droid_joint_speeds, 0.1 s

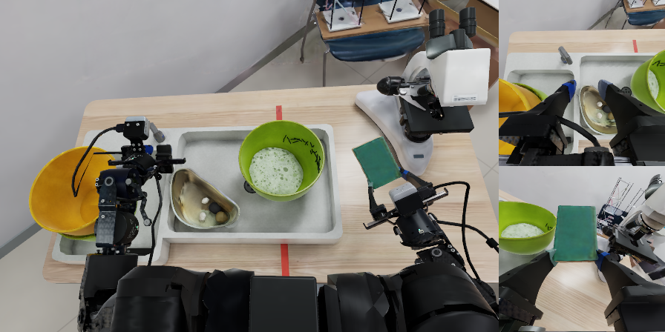R joints -36 52 -6 105 25 -9 26, 279 -210 204, 94 28 -21, 34 -89 30, 55. L joints -6 -43 -7 102 -44 4 56, 352 288 218, 73 -3 -68, -2 -100 3, 38. Camera -4 10 864, 43 9 -90, 2 -100 -9

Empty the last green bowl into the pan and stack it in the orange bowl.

[0.00, 0.00, 0.00, 0.00, 0.00, 0.00, 0.00, 0.87, -0.14, 0.19, 0.25, -0.02, 0.12, 0.04, -0.12, 0.62]
